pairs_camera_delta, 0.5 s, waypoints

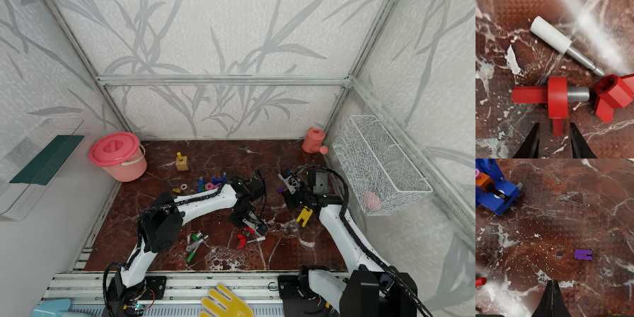R 192 144 749, -39 4 92, 81 -46 37, 0. L 30 276 765, 15 72 68, -67 58 -47, 27. Camera 797, 0 -64 -77

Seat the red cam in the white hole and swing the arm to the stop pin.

R: position x=+0 y=+0 z=+0 | L: position x=-2 y=+11 z=+11 rotation rx=-0.1 ry=-1.1 rz=-0.4 grip=-1
